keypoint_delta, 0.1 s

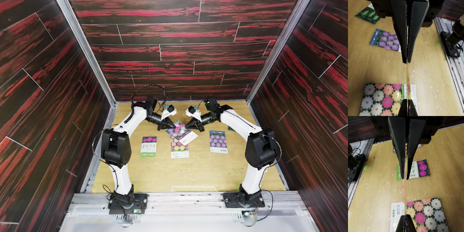R 64 681 465, -88 46 -12, -2 22 97, 3. L -10 678 466, 87 48 -14, 1 -28 -96, 4. Camera 892, -1 78 63, 100 2 0

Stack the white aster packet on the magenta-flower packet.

R497515501503506500503505491 L501499503499503505499500497
